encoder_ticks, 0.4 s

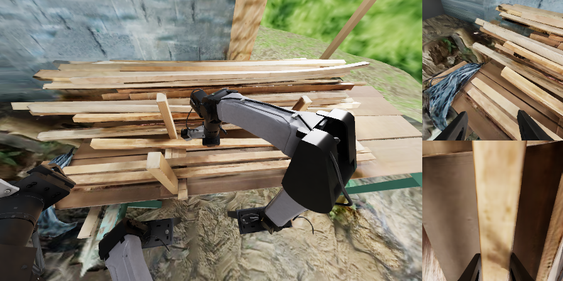R joints 32 106 85 -63 2 -57, 317 -36 89, 10 3 -99, 99 -3 10, 34. L joints 46 26 49 -50 7 3, 151 364 268, 70 55 -45, 62 -78 1, 60. Camera 53 8 551, 50 -10 -86, -10 -99 5
2410,3259,3020,1336,2073,1405,34,2572,2340,2605,1481,2130,2085,60

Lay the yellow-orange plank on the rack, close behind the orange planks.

2410,3307,3071,1268,2067,1411,48,2572,2340,2605,1481,2130,2085,60
